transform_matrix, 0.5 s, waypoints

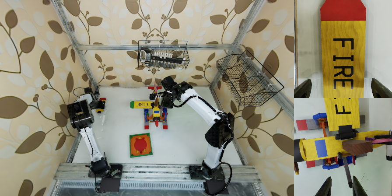R 365 -54 219, 31 26 -91, 95 -13 29, 30. L 474 474 24, 33 2 -94, 7 -100 0, 88. Camera -124 31 871, 64 3 -77, 2 -100 -2
right matrix: 0.039 0.949 0.313 0.365 0.957 -0.126 0.262 -0.054 0.288 0.289 -0.913 0.219; gripper: 0.030
left matrix: 0.941 0.066 0.333 0.474 0.064 -0.998 0.019 0.474 0.334 0.004 -0.943 0.024; gripper: 0.088

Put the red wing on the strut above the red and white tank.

right matrix: 0.039 0.949 0.314 0.365 0.957 -0.126 0.263 -0.054 0.289 0.290 -0.913 0.220
left matrix: 0.942 0.065 0.329 0.476 0.064 -0.998 0.016 0.473 0.329 0.006 -0.944 0.013
